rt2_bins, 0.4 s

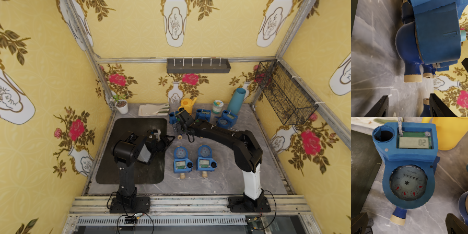R 418 25 132, 63 19 -75, 28 -96 0, 88. L 371 95 47, 60 -73 -32, 5 -36 93, 47. Camera -138 65 883, 65 1 -76, 0 -100 -1

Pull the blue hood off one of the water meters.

0 139 131 124 130 125 131 0 129 126 126 128 130 128 123
